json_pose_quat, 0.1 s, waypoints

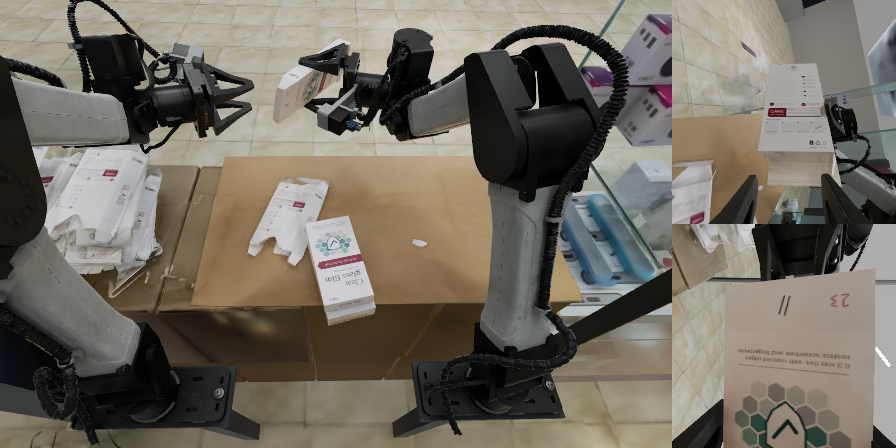R 471 27 207, 20 98 0, 1 0 100, 77. L 424 131 212, 45 -88 -16, -17 -26 95, 46. Camera -85 -5 555, 58 -3 -82, -2 -100 2
{"right": {"position": [0.471, 0.027, 0.207], "rotation": [0.068, 0.074, 0.705, 0.702], "gripper": 0.077}, "left": {"position": [0.424, 0.131, 0.212], "rotation": [0.602, 0.758, 0.076, 0.239], "gripper": 0.046}}

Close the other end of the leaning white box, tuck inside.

{"right": {"rotation": [0.063, 0.080, 0.706, 0.701], "gripper": 0.074}, "left": {"position": [0.420, 0.126, 0.186], "rotation": [0.601, 0.764, 0.112, 0.206], "gripper": 0.041}}
